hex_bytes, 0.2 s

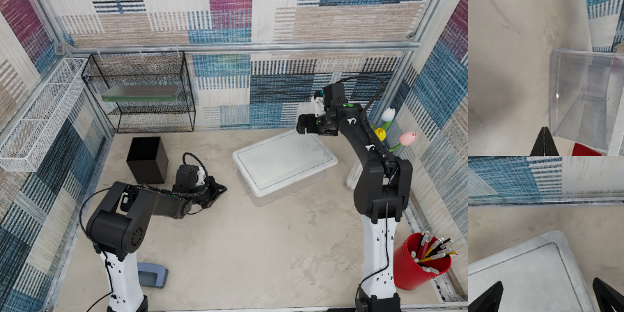R 257 715 708, -20 80 57, 98 18 9, 91. L -54 828 528, 68 53 51, 50 -84 21, 0. Camera 872, -2 77 63, 100 2 0

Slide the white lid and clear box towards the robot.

8248178388227E08060007D581085C7DA7C57ADFFF
